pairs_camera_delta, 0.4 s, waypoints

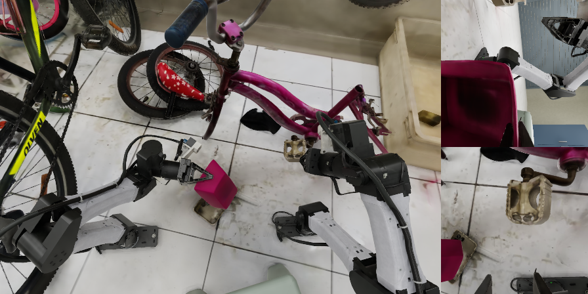R 254 40 670, -16 -2 99, 97 16 16, 33. L -37 93 725, 98 17 3, 9 -34 -94, 4. Camera 877, 0 -47 -88

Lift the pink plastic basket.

R: position x=+3 y=+0 z=+8 rotation rx=-1.4 ry=+1.7 rz=-0.2 grip=-1 | L: position x=-5 y=+21 z=+11 rotation rx=-5.7 ry=-0.2 rz=+3.2 grip=-4
